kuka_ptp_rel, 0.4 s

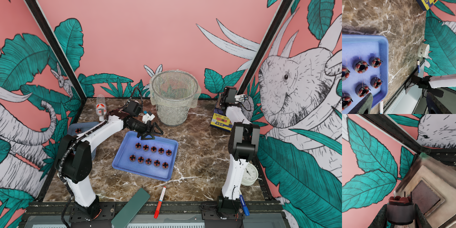R joints -6 124 99 -6 16 69, 609 -433 171, 78 -39 -49, -60 -28 -75, 34. L joints -29 104 83 -43 47 -30, 323 17 171, -5 -79 -62, -8 -61 79, 70. Camera -125 -23 900, 63 -4 -77, -1 -100 4

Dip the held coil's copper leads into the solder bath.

R: PTP_REL {A1 -0.01, A2 0.50, A3 -2.02, A4 2.72, A5 0.01, A6 -0.16}
R: GRIP(22.3)
L: GRIP(69.9)
